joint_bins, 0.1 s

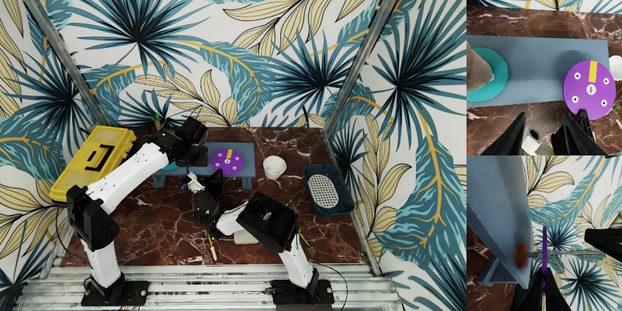R joints 57 120 57 69 75 -94, 372 -25 168, 96 -29 0, -1 -3 100, 6. L joints -37 108 108 -61 -10 -32, 393 54 218, 48 -15 -86, -7 -99 13, 50. Camera -115 -56 882, 62 -2 -78, -1 -100 2

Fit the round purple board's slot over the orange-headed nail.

128 128 128 128 128 128 0 128 128 128 128 128 128 140
